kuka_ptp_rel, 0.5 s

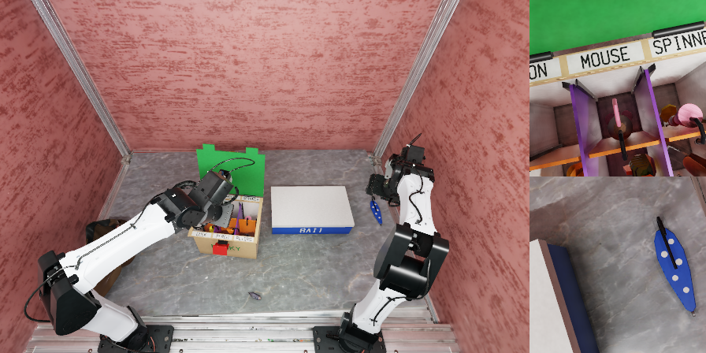R joints -24 102 92 -55 -12 -2, 404 -442 174, 45 0 -89, -28 -95 -14, 64. L joints -43 88 83 -53 -15 -22, 304 65 214, 53 -17 -83, -31 -95 0, 21. Camera -117 -56 892, 63 0 -77, 0 -100 1

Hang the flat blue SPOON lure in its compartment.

R: PTP_REL {A1 -3.07, A2 1.81, A3 0.31, A4 0.28, A5 1.30, A6 -4.09}
R: GRIP(64.5)
L: PTP_REL {A1 -0.04, A2 -0.04, A3 0.09, A4 -0.14, A5 -0.03, A6 0.30}
L: GRIP(22.0)
